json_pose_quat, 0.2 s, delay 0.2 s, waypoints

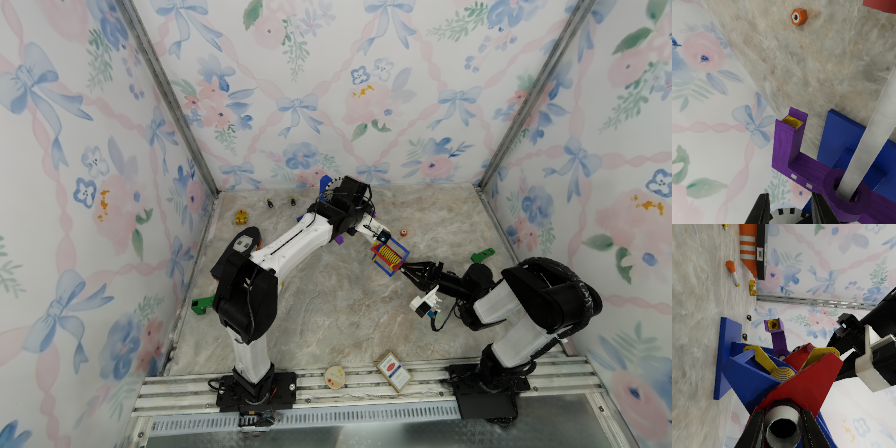R 267 -114 146, 45 89 -1, -7 4 100, 21. L 418 3 222, 62 -42 -66, -43 52 -73, 24. Camera -123 113 859, 62 -3 -78, -5 -100 1
{"right": {"position": [0.267, -0.114, 0.146], "rotation": [0.189, 0.137, 0.697, 0.678], "gripper": 0.021}, "left": {"position": [0.418, 0.003, 0.222], "rotation": [0.226, -0.347, 0.843, -0.342], "gripper": 0.024}}

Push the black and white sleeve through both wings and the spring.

{"right": {"position": [0.270, -0.115, 0.142], "rotation": [0.195, 0.152, 0.695, 0.675], "gripper": 0.000}, "left": {"position": [0.419, 0.002, 0.223], "rotation": [0.225, -0.348, 0.843, -0.342]}}
